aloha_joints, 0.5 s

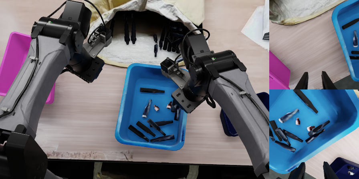R joints 25 102 87 -69 0 -25, 317 -78 128, 7 5 -100, 76 -65 2, 33. L joints -2 97 87 -71 7 21, 343 202 159, 15 -11 -98, -40 -92 4, 26. Camera 54 29 812, 37 6 -93, 16 -99 0
[-0.035, 1.696, 1.523, -1.231, 0.118, 0.360, 0.29, 0.438, 1.785, 1.518, -1.208, -0.004, -0.436, 0.36]

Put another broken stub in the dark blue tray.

[0.160, 1.599, 1.375, -1.108, 0.047, 0.153, 0.29, 0.600, 1.916, 1.605, -1.153, -0.037, -0.440, 0.37]
